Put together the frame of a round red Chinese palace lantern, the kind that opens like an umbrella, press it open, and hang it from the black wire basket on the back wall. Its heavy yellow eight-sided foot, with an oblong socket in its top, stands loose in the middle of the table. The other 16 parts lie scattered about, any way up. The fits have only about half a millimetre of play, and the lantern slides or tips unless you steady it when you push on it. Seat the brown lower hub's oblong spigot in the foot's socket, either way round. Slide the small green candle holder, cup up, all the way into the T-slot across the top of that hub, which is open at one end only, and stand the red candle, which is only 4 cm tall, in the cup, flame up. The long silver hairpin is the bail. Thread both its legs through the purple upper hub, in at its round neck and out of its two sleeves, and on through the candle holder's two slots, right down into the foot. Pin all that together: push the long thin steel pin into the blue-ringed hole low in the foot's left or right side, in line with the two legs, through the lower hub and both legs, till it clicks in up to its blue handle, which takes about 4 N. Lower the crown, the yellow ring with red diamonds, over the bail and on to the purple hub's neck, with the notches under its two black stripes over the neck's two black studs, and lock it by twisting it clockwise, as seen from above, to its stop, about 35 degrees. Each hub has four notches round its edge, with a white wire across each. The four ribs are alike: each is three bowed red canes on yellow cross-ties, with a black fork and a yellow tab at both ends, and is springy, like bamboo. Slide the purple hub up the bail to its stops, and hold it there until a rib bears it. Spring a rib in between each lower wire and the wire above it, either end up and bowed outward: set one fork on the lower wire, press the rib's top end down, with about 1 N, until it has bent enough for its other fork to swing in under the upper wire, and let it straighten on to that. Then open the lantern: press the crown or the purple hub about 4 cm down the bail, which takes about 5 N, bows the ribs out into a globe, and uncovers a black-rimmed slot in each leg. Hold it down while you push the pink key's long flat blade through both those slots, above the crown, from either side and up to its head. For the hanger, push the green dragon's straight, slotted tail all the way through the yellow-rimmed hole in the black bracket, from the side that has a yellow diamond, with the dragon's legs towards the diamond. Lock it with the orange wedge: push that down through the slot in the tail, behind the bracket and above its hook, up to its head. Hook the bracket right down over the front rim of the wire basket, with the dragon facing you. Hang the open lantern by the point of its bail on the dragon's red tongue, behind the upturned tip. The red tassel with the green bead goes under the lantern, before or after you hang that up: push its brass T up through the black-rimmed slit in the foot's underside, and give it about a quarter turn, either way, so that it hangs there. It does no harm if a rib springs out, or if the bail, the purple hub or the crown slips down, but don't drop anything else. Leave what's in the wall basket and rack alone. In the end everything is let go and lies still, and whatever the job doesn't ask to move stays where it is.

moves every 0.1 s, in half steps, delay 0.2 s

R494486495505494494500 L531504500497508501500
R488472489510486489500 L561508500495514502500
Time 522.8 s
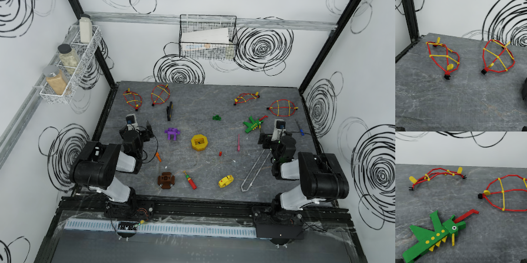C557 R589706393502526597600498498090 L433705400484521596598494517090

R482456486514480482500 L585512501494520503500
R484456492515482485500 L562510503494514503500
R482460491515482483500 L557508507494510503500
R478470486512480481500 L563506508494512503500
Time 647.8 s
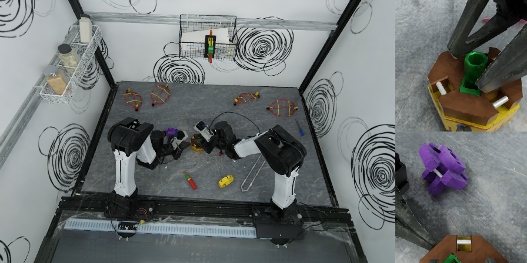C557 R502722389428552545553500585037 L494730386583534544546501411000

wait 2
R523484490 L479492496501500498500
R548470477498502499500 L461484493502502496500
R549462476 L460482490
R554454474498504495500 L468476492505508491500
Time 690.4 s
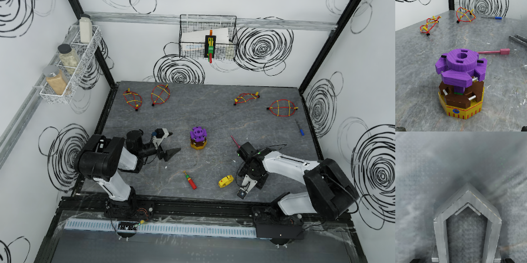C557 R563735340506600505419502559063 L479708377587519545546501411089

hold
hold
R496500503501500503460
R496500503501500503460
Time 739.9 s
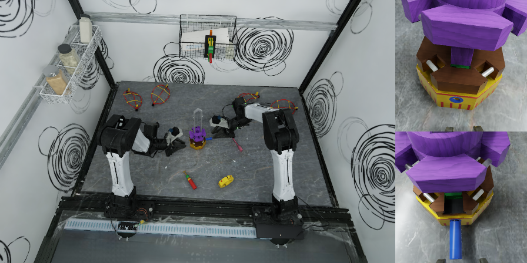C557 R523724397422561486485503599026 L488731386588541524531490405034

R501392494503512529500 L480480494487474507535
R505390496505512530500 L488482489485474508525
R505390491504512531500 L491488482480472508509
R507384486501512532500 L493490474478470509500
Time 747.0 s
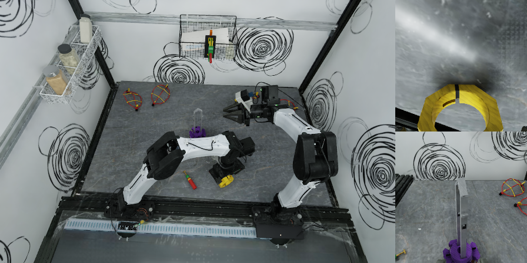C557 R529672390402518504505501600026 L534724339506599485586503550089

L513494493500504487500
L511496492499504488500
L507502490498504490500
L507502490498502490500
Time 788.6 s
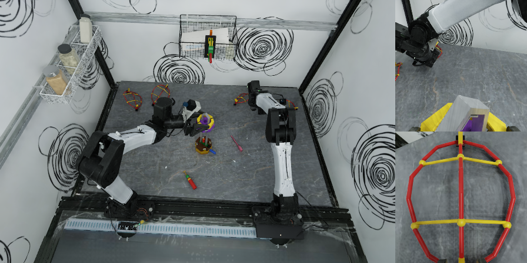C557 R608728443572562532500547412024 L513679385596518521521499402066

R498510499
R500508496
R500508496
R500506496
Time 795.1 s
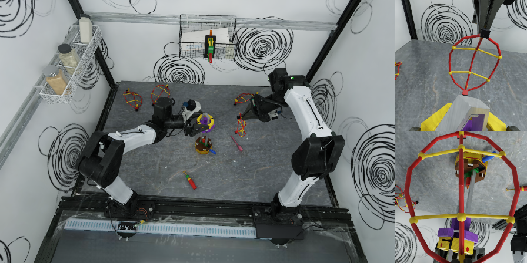C557 R549675385438578508508517402004 L513679385596519520521499402066

R485498503495500509496 L501502494500504500490
R467496508492500520496 L499504488500510500490
R443508511483496529496 L498502490500514500490
R423520514475494535496 L498502495500516500490
R416528515476494533496 L496500503500512500490
R422524516480496530496 L495498504500508500490
R444510512488498523496 L496498500503506499490
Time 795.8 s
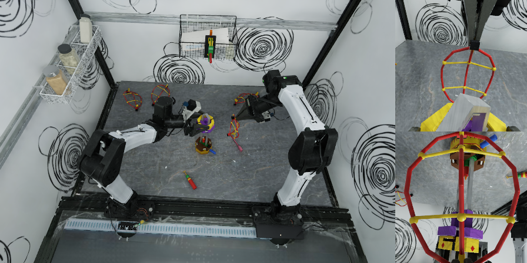C557 R540680387428570497509506401004 L513679385597519516517498401066

R458508507490500515496 L496498498
R466512505492500512496 L496498498
R472510501494500508496 L496498498
R473512500495500506496 L496498498
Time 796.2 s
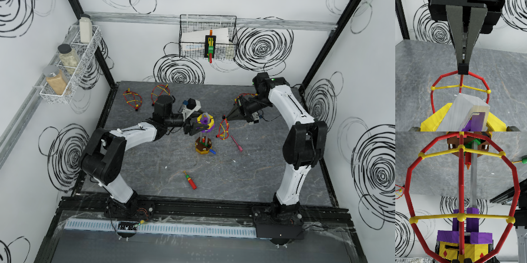C557 R533682389423564494510503401004 L513679385597519515516497401066

R475516496493502505496 L496498498
R479516493492502503496
R479516493492500503496
R480512494494500503496
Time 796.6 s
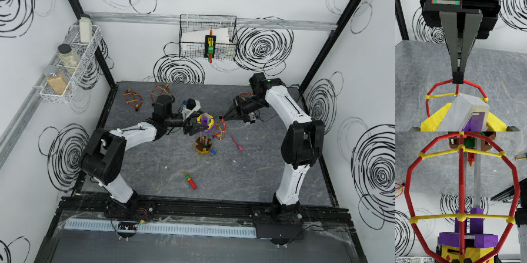C557 R530684389423563493510502401004 L513679385597518514515498401066

R480514494494500503496
R483516489494500503496
R483516485492498503496
R485514481492498503496
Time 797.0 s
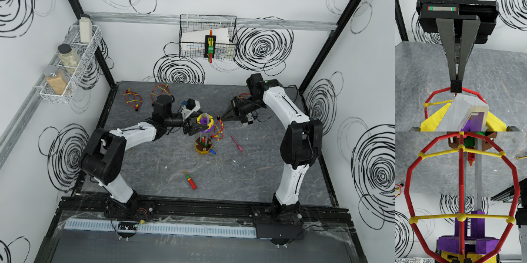C557 R528684389422563493510502401004 L513679385597518513514499401066

R488508485492498503496
R490508488495500502496
R492504489495500502496
R494504490495500502496
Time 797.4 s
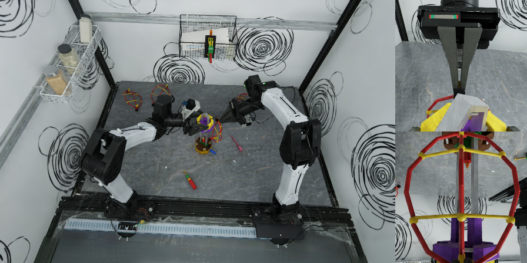C557 R527686388423563492511501401004 L513679385597518513514499401066

R494504490495500502496
R494504490
R494504490
R495500493
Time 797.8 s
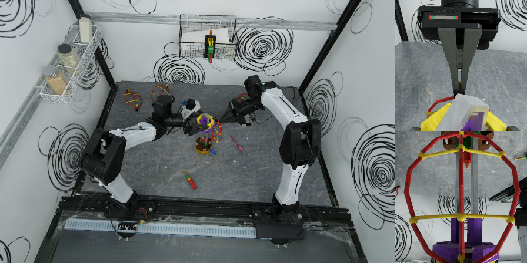C557 R527686388423563491511500401004 L513679385597518513514499401066

R497496496
R500494500
R500494500
R500496500
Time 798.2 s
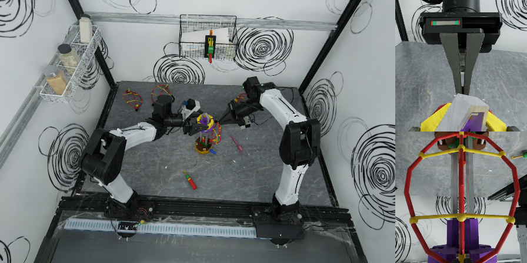C557 R526687387422562490511498401004 L513679385597518513514499401066

R502496501
R502496501
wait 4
R504502500502502501496
R506506501502504501496
R507506499
R506506501
R504506502
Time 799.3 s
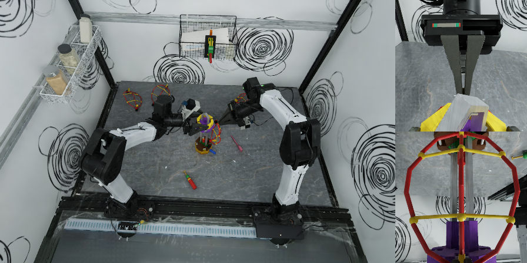C557 R526688387422562491511499401004 L513679385597518513514499401066

R504508500
R506512501
R506512501
R504512500
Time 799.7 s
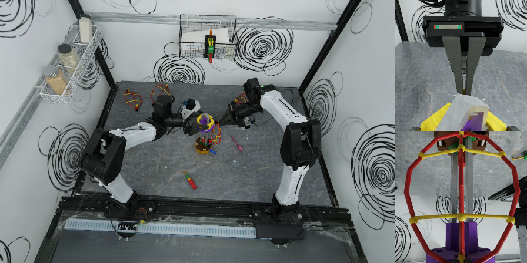C557 R526688386421561491511499401004 L513679385597518513514499401066

R504512502
R504512502
R505510503
R505510503
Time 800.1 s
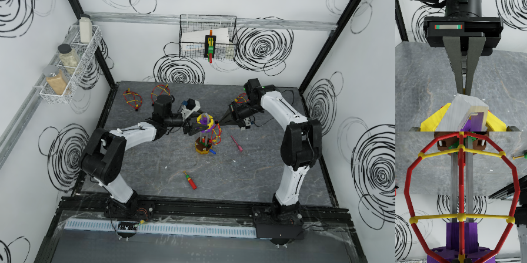C557 R527688386421560491510499401004 L513679385597518513514499401066

R504510502
R504510502
R504510502
R504510502
R504508502
R502508501
R502508501
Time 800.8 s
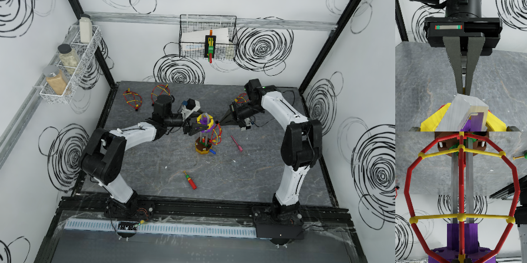C557 R527688387421560492509498400004 L513679385597518513514499401066

R502506501
R500506500
R500504500
R500504500
hold
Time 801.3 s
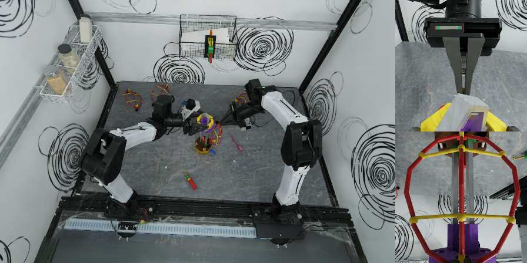C557 R527689387421561492509499400004 L513679385597518513514499401066

hold
hold
hold
hold
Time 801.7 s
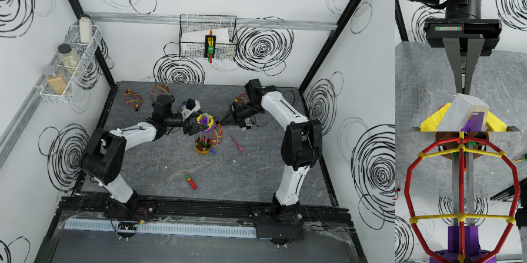C557 R528689387422562492509499400004 L513679385597518513514499401066

hold
R498494499
R501488498
R500484500
R500480500
R494480499
R488480496501498503496
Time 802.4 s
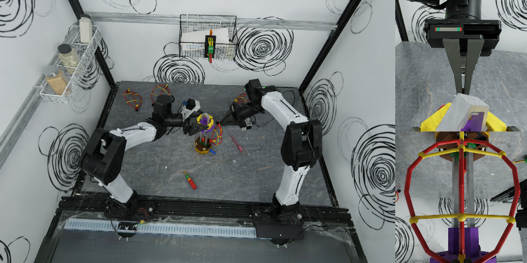C557 R528689387422562492509499400004 L513679385597518513514499401066

R488480496
R492480498
R498480499
R500480500
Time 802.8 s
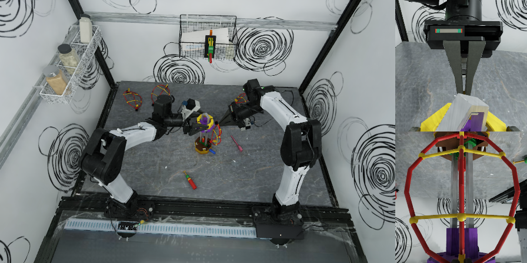C557 R527689386422562492510500401004 L513679385597518514514499401066

R500480500
R500480500
R500482500
R500486500
R498490499
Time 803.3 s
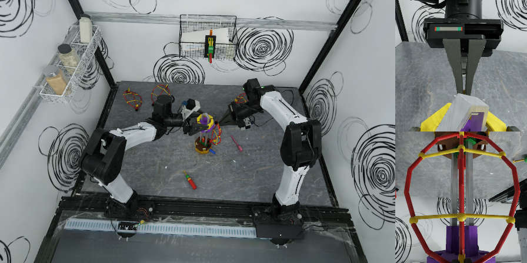C557 R527688387422562492510499401004 L513679385597518514514499401066

R498492499
R498492499
R498492499
R498494499
R498496499
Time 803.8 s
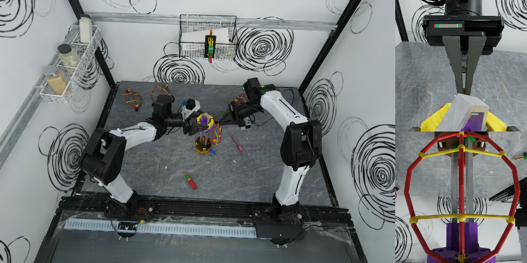C557 R526687386422562491510499401004 L513679385597518514514499401066

hold
hold
hold
R503498504
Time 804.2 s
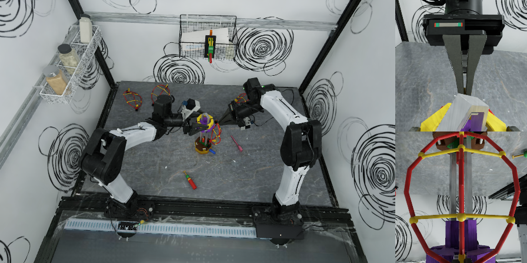C557 R526687386421561491510499401004 L513679385597518514514499401066

R504498505
R503498504
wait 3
R504502502
R505502503
R505502503
R505502503
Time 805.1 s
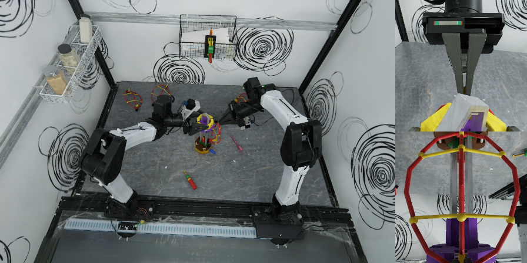C557 R526686386421561491510499401004 L513679385597518514514499401066

R504504502
R502506501
R502506501
R502506501
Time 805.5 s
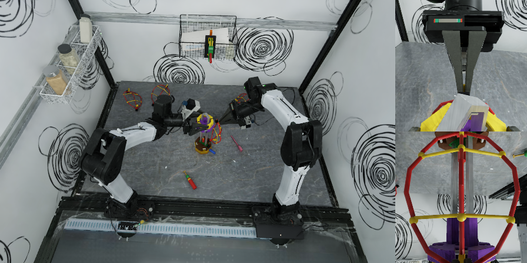C557 R527686387421561491510499401004 L513679385597518514514499401066

R502506501
R502506501
R500506500
R500506500
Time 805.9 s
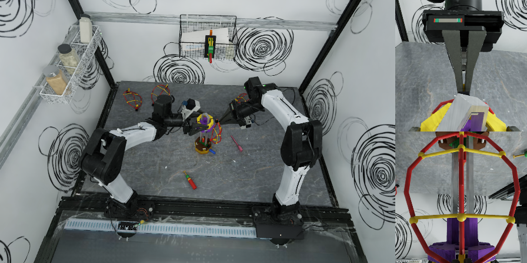C557 R527686387421561492510500401004 L513679385597518514514499401066

R500506500
R500506500
R500506500
R500506500
R500506500
R500508500
R500508500
R500508500
R501510498
R501512498
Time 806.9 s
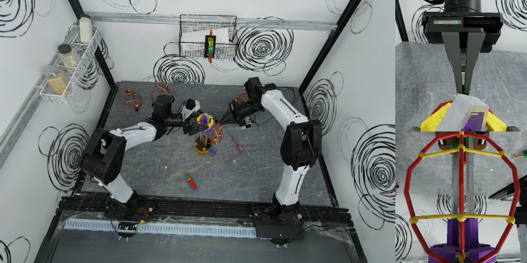C557 R527687387421561491510499401004 L513679385597518514514499401066

R501514498
R500514500
R500514500
R500512500
R500510500
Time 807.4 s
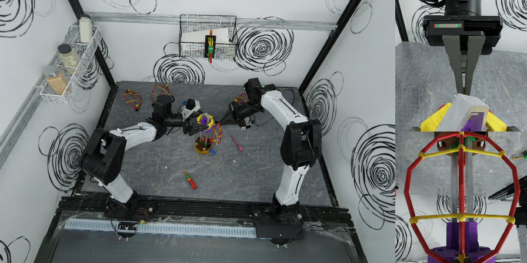C557 R527688387421561491510499401004 L513679385597518514514499401066

R500508500
R501508498
R501508498
R500504500
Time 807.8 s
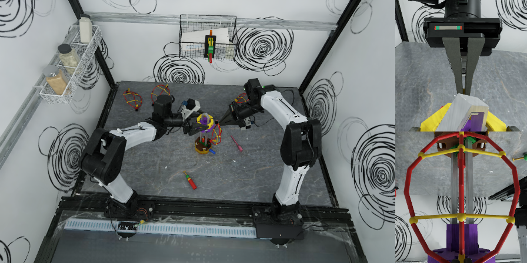C557 R527689387421561491511499401004 L513679385597518514514499401066

hold
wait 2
R504510502500504491496
R507522504499508484496
R510526498499506477496
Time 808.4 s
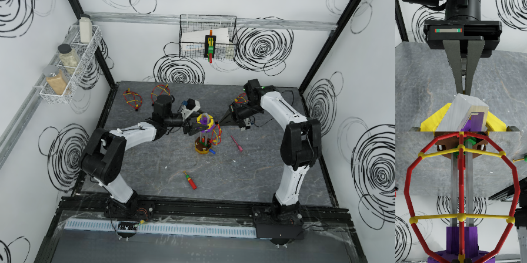C557 R527689387421561491510499401004 L513679385597518514514499401066

R514526494500506470496
R513522493500502469496
R512518495503502468496
R509514496501502467496
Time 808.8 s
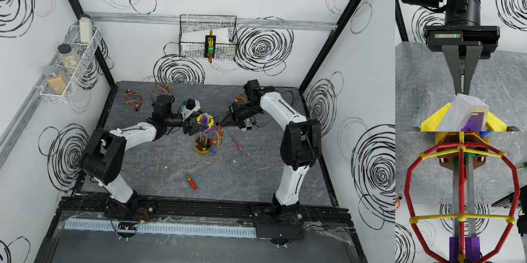C557 R528693387426567493508498400004 L513679385597518514514499401066

R507508495501502467496
R505506496500502469496
R505508496500504470496
R503508495499504472496
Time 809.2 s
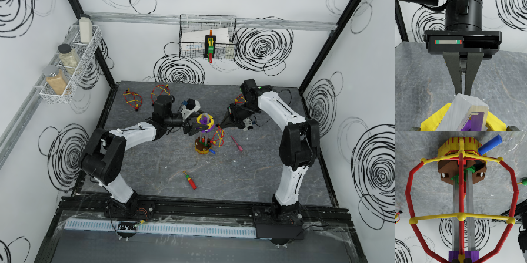C557 R528694387435575494508499400004 L513679385597518514514499401066

R500506496499504472496
R496502495499502475496
R494500495499502477496
R494500495498502478496
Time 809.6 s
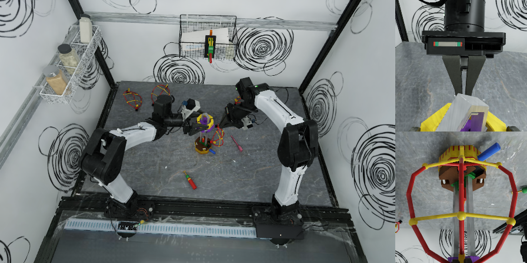C557 R527694387441581495508499400004 L513679385597518514514499401066

R494502495498502481496
R494502495498502483496
R494500495499500484496
R493496496499500488496
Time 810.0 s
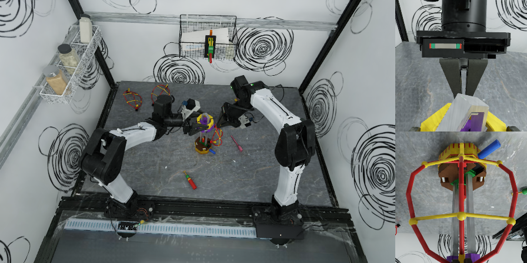C557 R525693386445583495508499400004 L513679385597518514514499401066

R492494498500500491496
R496498498502500492496
R500500500500500491496
R503502499500500491496
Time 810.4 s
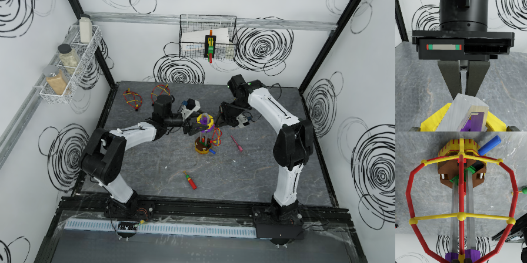C557 R523692386446584495509500400004 L513679385597518514514499401066

R503502499500500491496
R503502499502502492496
R503502499502500492496
R503502499501502494496
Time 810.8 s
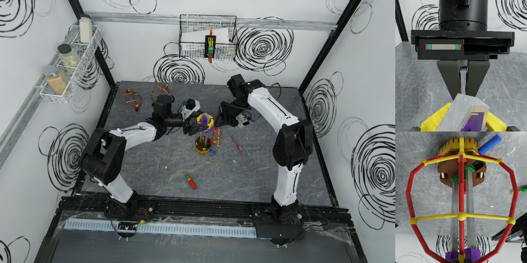C557 R523692386447584494510499400004 L513679385597518514514499401066

hold
hold
hold
hold
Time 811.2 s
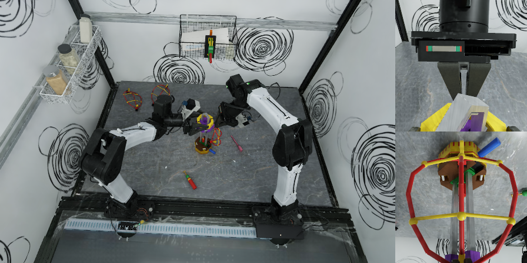C557 R523692386449586495509500400004 L513679385597518514514499401066

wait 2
R498496499
R498492499
R498488499
R500488500
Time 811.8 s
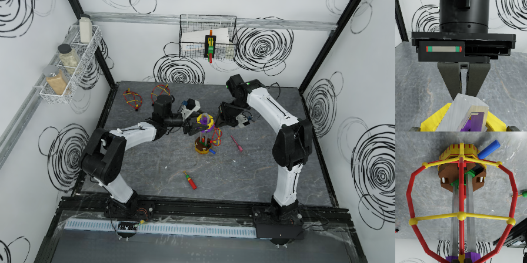C557 R523692386449586495509500400004 L513679385597518514514499401066

R500490500
R500490500
R500494500
R500494500
